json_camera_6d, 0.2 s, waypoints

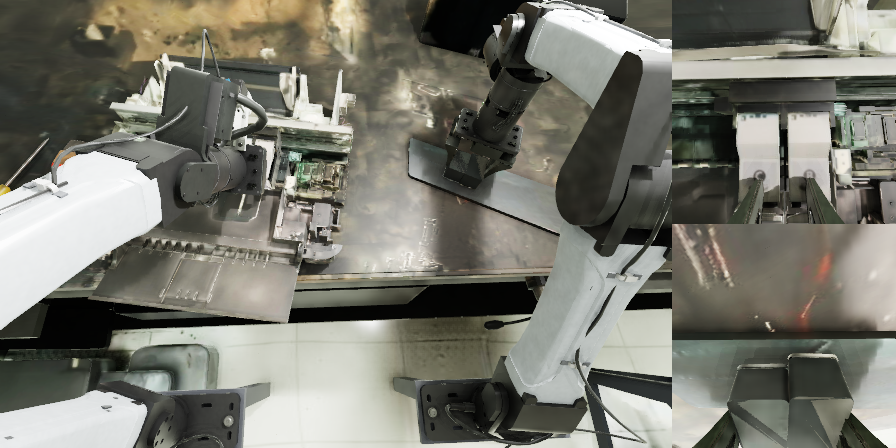R 238 -105 617, -8 53 85, 92 37 -14, 64. L -142 -93 541, 6 -20 98, 99 12 -4, 32. Camera 568, 1 -38 -92
{"right": {"position": [0.238, -0.105, 0.617], "rotation": [0.391, -0.764, 0.513, 0.917, 0.373, -0.144], "gripper": 0.064}, "left": {"position": [-0.142, -0.093, 0.541], "rotation": [0.106, -0.973, -0.204, 0.992, 0.117, -0.042], "gripper": 0.032}}

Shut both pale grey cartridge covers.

{"right": {"position": [0.243, -0.097, 0.621], "rotation": [0.398, -0.749, 0.530, 0.913, 0.380, -0.148], "gripper": 0.086}, "left": {"position": [-0.138, -0.098, 0.531], "rotation": [0.099, -0.973, -0.206, 0.993, 0.110, -0.040], "gripper": 0.031}}
